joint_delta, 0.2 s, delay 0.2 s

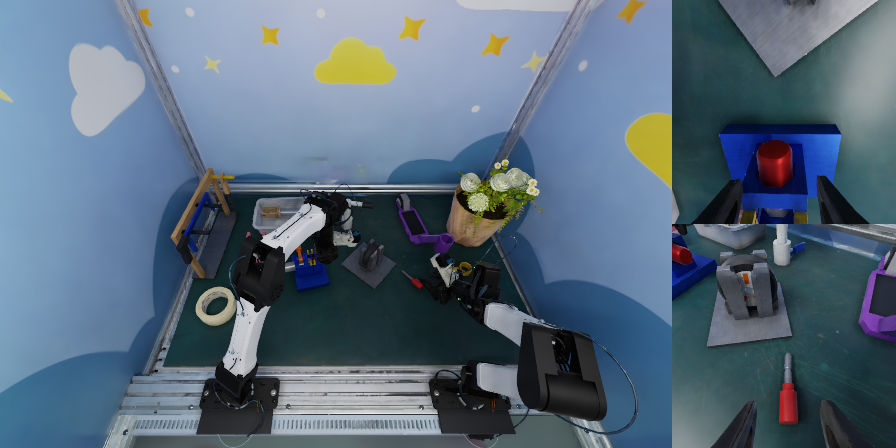R joints -9 73 21 11 -41 -30, 307 -242 89, 68 56 -48, 64 -77 0, 44. L joints -30 126 113 -74 -2 45, 385 87 97, 8 0 -100, -97 -25 -8, 55. Camera -142 54 870, 65 0 -76, 0 -100 0

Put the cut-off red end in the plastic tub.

R500500500500500500499 L498515476543498503501
